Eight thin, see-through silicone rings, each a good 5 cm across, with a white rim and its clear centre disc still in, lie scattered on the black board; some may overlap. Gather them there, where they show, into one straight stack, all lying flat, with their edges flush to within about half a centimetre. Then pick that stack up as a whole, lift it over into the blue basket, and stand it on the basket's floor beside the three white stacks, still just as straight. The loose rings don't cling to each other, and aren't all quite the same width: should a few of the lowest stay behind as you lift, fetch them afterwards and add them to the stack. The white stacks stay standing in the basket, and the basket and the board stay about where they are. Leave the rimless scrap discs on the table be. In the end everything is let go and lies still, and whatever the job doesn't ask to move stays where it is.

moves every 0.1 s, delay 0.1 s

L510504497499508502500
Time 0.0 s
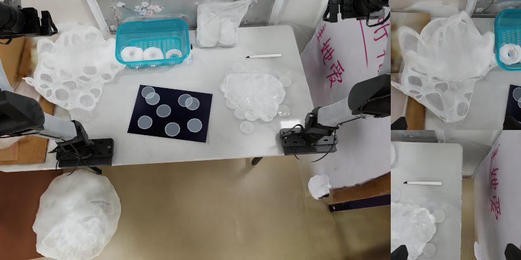C567 R606642401496588546600501508095 L384644392499589546600499504095

L521509495499515504500
L529513492498522506500
L531512490499524507500
L529509490500525508494
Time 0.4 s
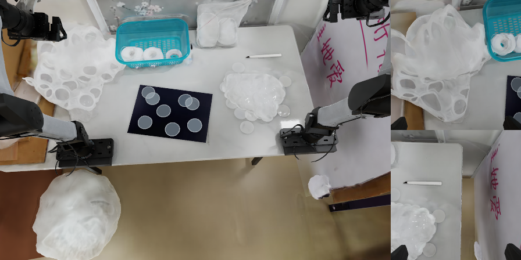C567 R606642401496588546600501508095 L391647391504590543599501488095

L529510490501525508494
L528511490500525508495
L528512490500525508500
L528511491500525508500
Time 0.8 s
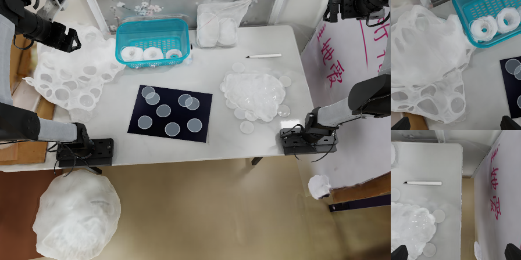C567 R606642401496588546600501508095 L402651389510591540592507462089

L528512491500525508500
L527513491500525508500
L526514491500524508500
L526515491500524508494
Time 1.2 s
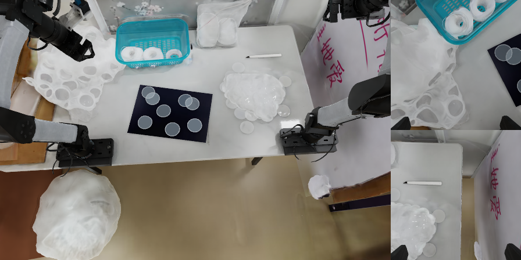C567 R606642401496588546600501508095 L412656386514593535578512438088

L526515492500524507494
L525517493500525507494
L525519493500525507500
L525522494499525508500
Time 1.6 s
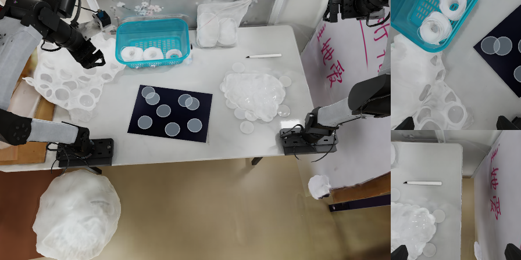C567 R606642401496588546600501508095 L421660383516594530558516420081

L525523494499525508500
L524524495499525508500
L523525495499525508500
L522525495499525508494
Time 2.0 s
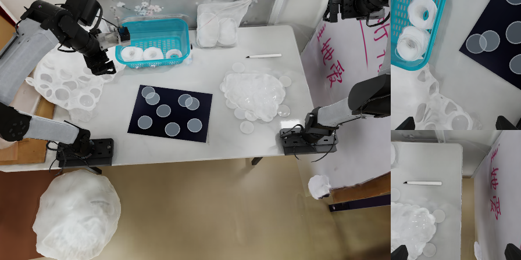C567 R606642401496588546600501508095 L430667381517596524534517408080

L522526495498525508494
L521527494498526508495
L521528494498526507500
L519529494498526507500
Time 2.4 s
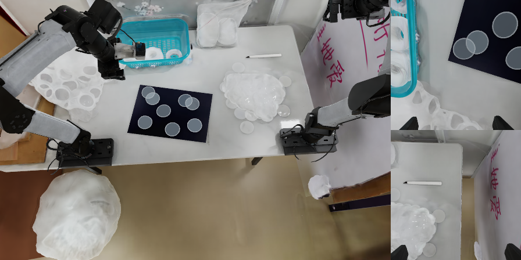C567 R606642401496588546600501508095 L438675380515597518507517402073

L519529494498526507500
L519530494498526507495
L518531493498527508495
L517531494498527508500
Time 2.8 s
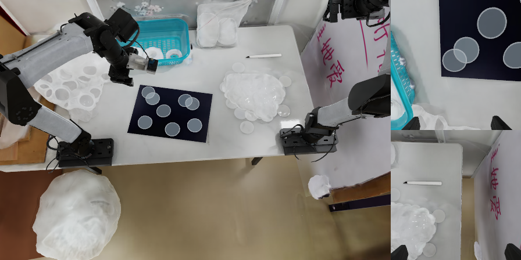C567 R606642401496588546600501508095 L445684379513598512481514403069

L515532494498527508500
L514533494498527508500
L512533493498527508500
L510534494498527508494
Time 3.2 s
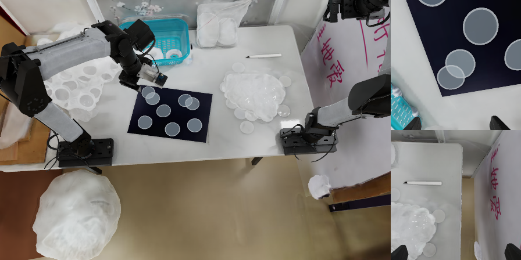C567 R606642401496588546600501508095 L451693377508599507455510411068

L508535494497527508494
L503525495498519506500
L499524496498512505500
L496522496499507503500
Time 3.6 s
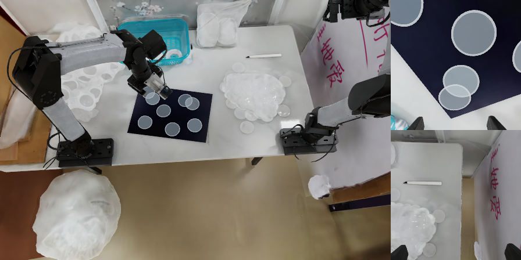C567 R606642401496588546600501508095 L456702377505600505435507424063

L495524496498504503500
L495524495497503503500
L497520496498502502500
L497516496498501502500
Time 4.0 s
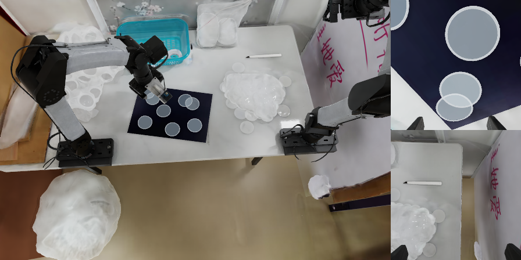C567 R606642401496588546600501508095 L455708377504600505433507426063

L496515496498501502500
L496514495497501503500
L495515494497501503500
L494515494497501503500
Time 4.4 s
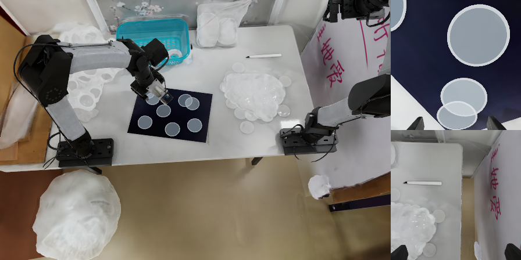C567 R606642401496588546600501508095 L456711378505600506432508427063

L494512493497501503500
L494509494497501503500
L494506494497501503500
L493506493497501503500
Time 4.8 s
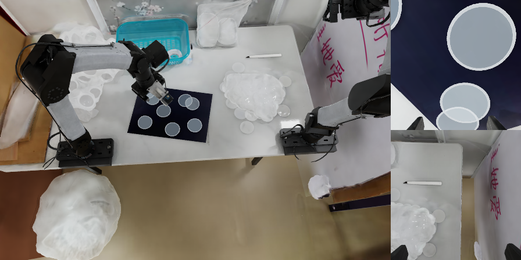C567 R606642401496588546600501508095 L456713378505600507432508427063

L493506493496501504500
L492506492496501504500
L493505492496501504500
L493505493496501504500
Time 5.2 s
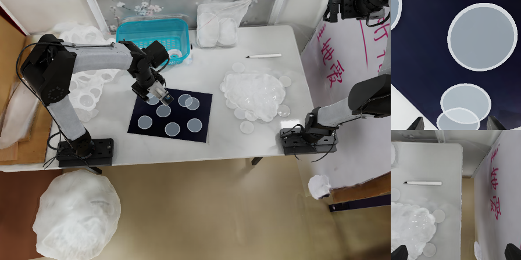C567 R606642401496588546600501508095 L456713378505600506432508427063

L493505493496501504500
L493505493497501504500
L493504493497501503500
L493504493497501503500
L493504493497500503500
L493504493497500503500
L493504493496500503500
L493504492496501504500
L492504492496501504500
L492504492496500503500
L493504492496500503500
L492504492496500504500
L493504492496500504500
L492504492496500503500
L492504492496501503500
L492504492496501504500
L493504492496500504500
L491504490496500504500
L488504488496500504500
L486504486496500504500
L487503487497500503500
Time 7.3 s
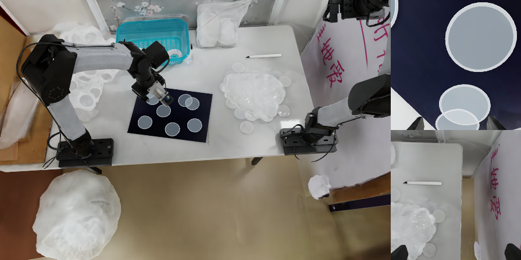C567 R606642401496588546600501508095 L456714377505600506432507427062

L491500490498500502500
L494497493
L495496495
L495496495
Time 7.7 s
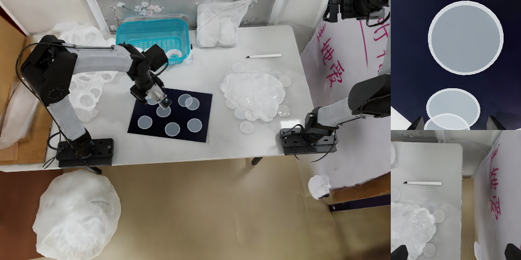C567 R606642401496588546600501508095 L454715376503600505431506427062

L494497494
L494497494
L494497495
L494497494
L494497494
L494497495
L494497495
L494497495
L494497494
L494497494
L495498495
L495499495
L495499495
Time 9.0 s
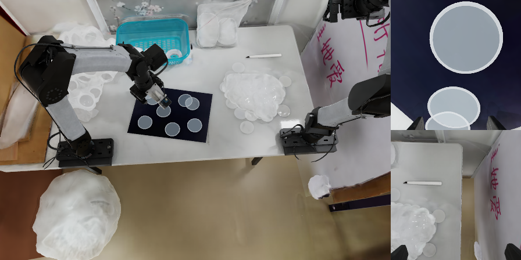C567 R606642401496588546600501508095 L454715376504600505431506427062

L495499495
L495499495
L495499495
L495499495
L495499495
L496499496
L497499497
L498500498
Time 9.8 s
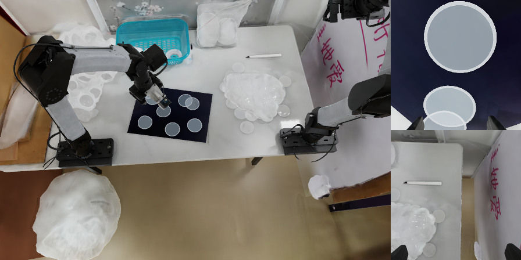C567 R606642401496588546600501508095 L453715375503600504431505427062

L498500498
L499500498
L499501498
L499503498498500501500
L499505499
L499506499
L500508499
L500509499497500501500
L500511499497500501500
L500513499497499501500
L501513499497500501500
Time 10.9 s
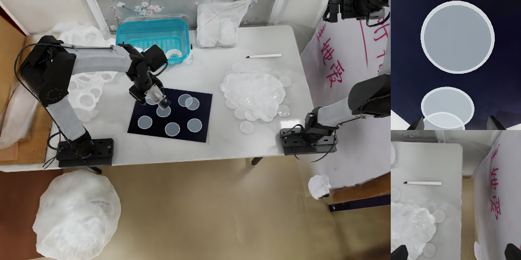C567 R606642401496588546600501508095 L453715375502600504431504427062

L501513499497499501500
L500513498496499501500
L500512498496499501500
L500512498496499501500
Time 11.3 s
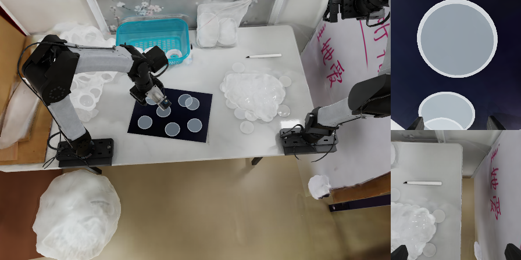C567 R606642401496588546600501508095 L453717375501600503431503427062

L500512498496499501500
L500512498496499501500
L500512498496499501500
L500500500500500500500
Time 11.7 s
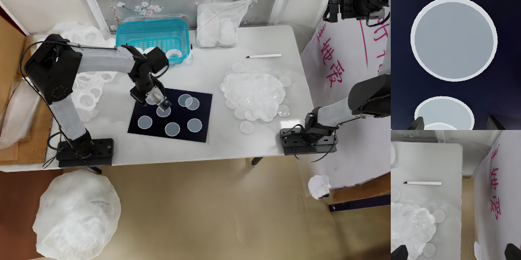C567 R606642401496588546600501508095 L453718374500600502431501427062

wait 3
L501497501501500499500
L502494502502500498500
L504494504501500498507
L506496506500500499507
L507498506
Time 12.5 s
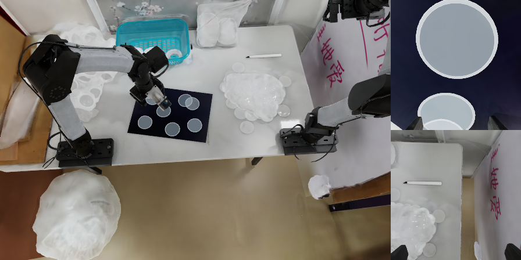C567 R606642401496588546600501508095 L453717375501600503431502427066

L507499506
L505501504
L502504502
L501504501
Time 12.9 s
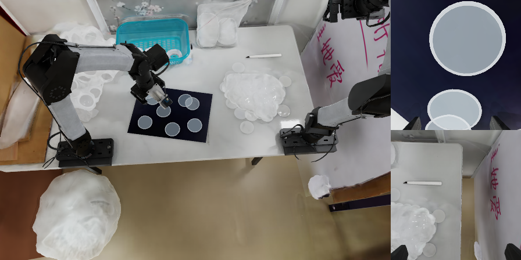C567 R606642401496588546600501508095 L454716376502600503431504427068

L502503502
L502503502
L502503502
L502503502
L502503502
L502503502
L501502501
hold
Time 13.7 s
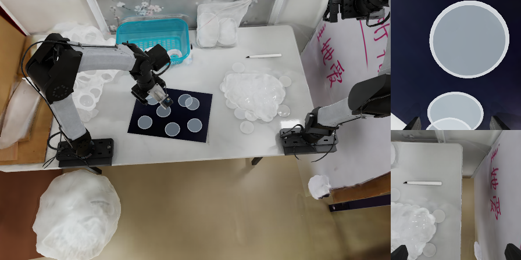C567 R606642401496588546600501508095 L455717376501600503431503427068

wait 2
L500501500
L500503500499500501500
L500504500
L500505500
L500504500
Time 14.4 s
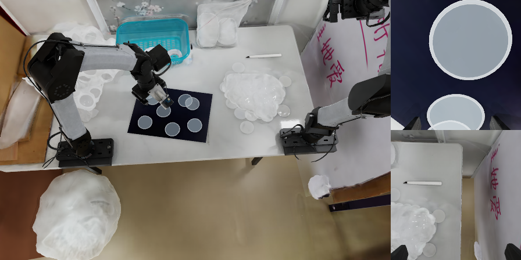C567 R606642401496588546600501508095 L455718376500600502431501427068

L501504500499500500500
L500505500
L500506500499500501500
L500505500
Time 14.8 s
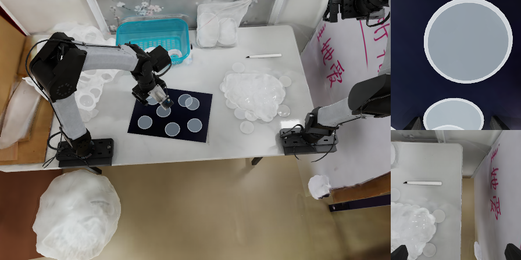C567 R606642401496588546600501508095 L454719376499600501431500427068

L500506499498500501500
L500500500500500500500
hold
hold
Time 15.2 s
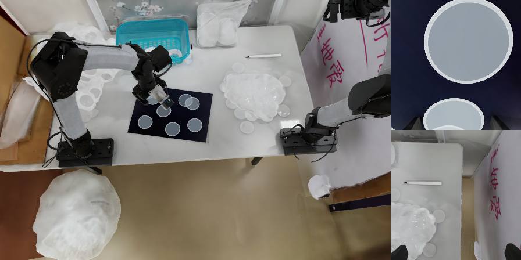C567 R606642401496588546600501508095 L455719376499600501431500427068

hold
L499500499500500500475
L500500500500500500475
L499501499500500500487
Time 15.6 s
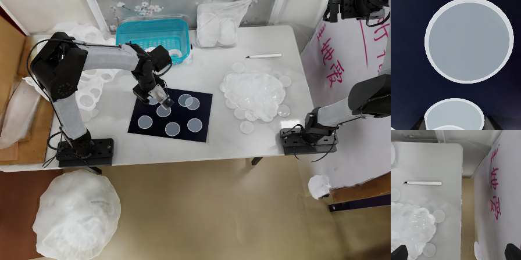C567 R606642401496588546600501508095 L455719376499600501431500427053

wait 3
L502490502503500497506
L506479505505500494500
L500478511505493494500
L494480516504487495500
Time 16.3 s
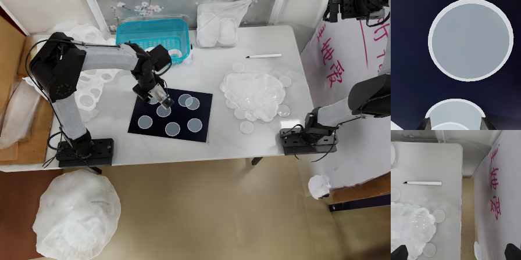C567 R606642401496588546600501508095 L455717377501600502432502427048

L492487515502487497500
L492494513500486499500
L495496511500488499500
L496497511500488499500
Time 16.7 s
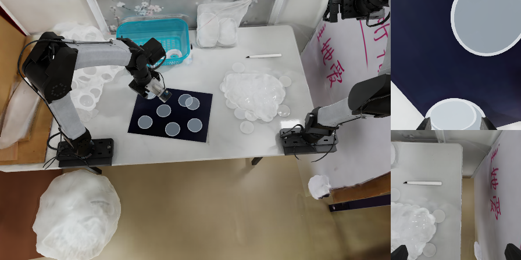C567 R606642401496588546600501508095 L452715381502600504441505420048

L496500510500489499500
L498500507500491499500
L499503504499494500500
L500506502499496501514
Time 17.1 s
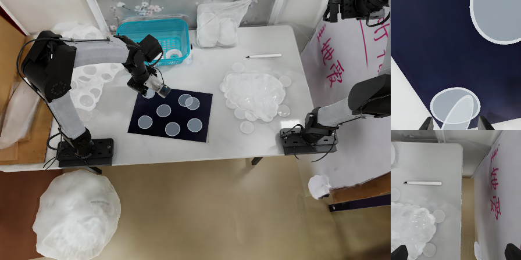C567 R606642401496588546600501508095 L450714383502600504448505415045

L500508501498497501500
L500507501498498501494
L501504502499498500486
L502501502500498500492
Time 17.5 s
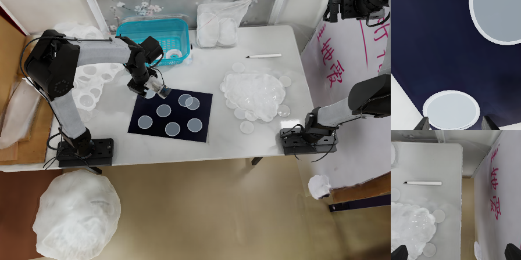C567 R606642401496588546600501508095 L449717383500600502449502414049

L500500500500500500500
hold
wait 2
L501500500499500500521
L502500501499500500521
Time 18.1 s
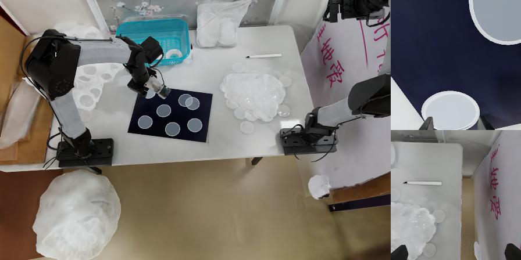C567 R606642401496588546600501508095 L449717383500600502450502414049

L502502501499500500512
L502503501
L502504501
L503505501
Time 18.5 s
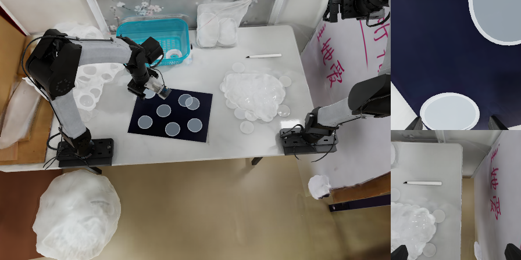C567 R606642401496588546600501508095 L449718383499600501450501414065

L502506501
L502506500499500500500
L501507499
L500507499
